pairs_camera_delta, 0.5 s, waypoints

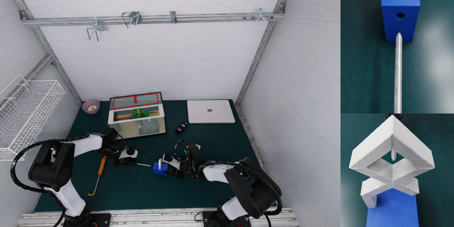R -17 277 828, -83 25 50, 18 -73 66, 36. L -189 258 856, 76 52 38, -18 74 -65, 16. Camera 856, -2 -67 -74

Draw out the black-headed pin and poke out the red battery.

R: position x=+0 y=+0 z=+0 rotation rx=-0.1 ry=-0.1 rz=+0.0 grip=-10 | L: position x=-2 y=-2 z=-4 rotation rx=-0.9 ry=+0.4 rz=+0.4 grip=-16
